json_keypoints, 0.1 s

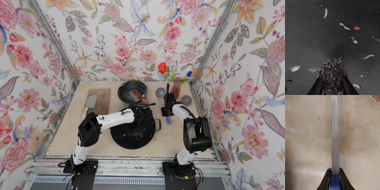R 365 -259 61, 37 2 -93, 14 -99 3, 18. L 254 -12 69, 24 16 -96, 58 -81 1, 32. Camera -124 -72 875, 64 0 -77, 1 -100 1
{"right": {"points": [320.8, -261.8, 172.4, 362.1, -240.0, 60.2, 367.3, -277.6, 61.3]}, "left": {"points": [225.6, -31.0, 184.2, 269.0, -33.3, 69.4, 238.7, 9.2, 68.9]}}

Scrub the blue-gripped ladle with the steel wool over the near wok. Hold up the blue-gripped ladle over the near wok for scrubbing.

{"right": {"points": [280.9, -252.5, 212.9, 335.0, -244.4, 105.6, 339.2, -263.8, 108.2]}, "left": {"points": [219.7, -20.8, 238.2, 259.1, -23.0, 124.4, 247.4, -7.0, 121.8]}}
